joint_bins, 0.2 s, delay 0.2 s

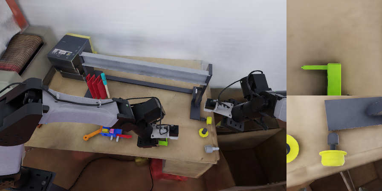R joints 13 92 59 -38 -13 -68, 321 -279 62, 23 30 -93, 97 -16 19, 54. L joints -61 121 83 -24 12 22, 208 -49 17, 3 -49 -87, -100 -5 0, 26. Camera -49 -39 673, 57 10 -81, 17 -99 0

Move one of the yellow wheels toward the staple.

128 128 129 127 128 128 149 128 128 128 128 128 128 73
